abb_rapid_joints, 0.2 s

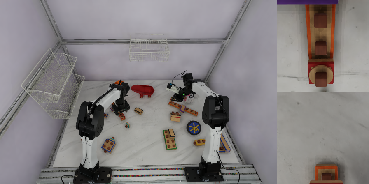R joints 2 126 103 -51 -23 -54, 486 -216 75, 23 41 -88, 86 -51 -1, 31. L joints -21 117 94 -67 0 -52, 363 164 76, 0 0 -100, 50 -87 0, 55. Camera -127 62 878, 65 -1 -76, -2 -100 0
T_ROB_R: MoveAbsJ [2.4,126.5,103.5,-50.9,-23.4,-53.7], vmax, fine, tool0;
T_ROB_R: g_MoveTo 30.7;
T_ROB_L: MoveAbsJ [-20.9,116.8,94.1,-67.2,-0.3,-51.6], vmax, fine, tool0;
T_ROB_L: g_MoveTo 55.3;

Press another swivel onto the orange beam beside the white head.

T_ROB_R: MoveAbsJ [2.3,125.9,101.1,-47.9,-24.8,-53.9], vmax, fine, tool0;
T_ROB_R: g_MoveTo 0.0;
